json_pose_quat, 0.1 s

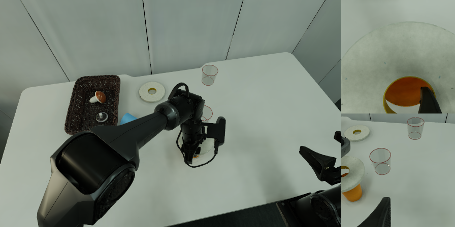R 113 -285 302, 86 14 -48, 15 -99 -2, 100. L 246 -38 124, -7 -15 -99, -91 42 0, 44. Camera 1 96 711, 55 -13 -83, -22 -98 0
{"right": {"position": [0.113, -0.285, 0.302], "rotation": [0.048, -0.859, -0.059, -0.506], "gripper": 0.100}, "left": {"position": [0.246, -0.038, 0.124], "rotation": [0.068, 0.535, -0.841, 0.046], "gripper": 0.044}}

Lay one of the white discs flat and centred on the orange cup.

{"left": {"position": [0.247, -0.038, 0.120], "rotation": [0.071, 0.537, -0.839, 0.051], "gripper": 0.031}}
